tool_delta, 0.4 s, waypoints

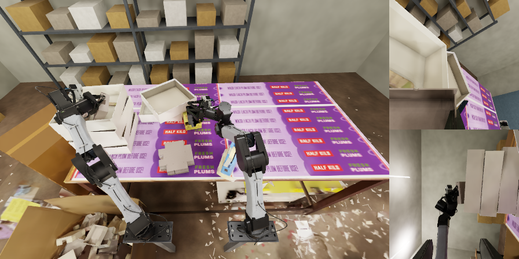R -40 564 634, -95 -16 28, -16 99 5, 49. L -470 505 652, 37 23 90, 59 -81 -3, 1. Camera 860, -2 76 65, 100 2 0

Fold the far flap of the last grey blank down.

R500500500500500500501 L481496512524496526499
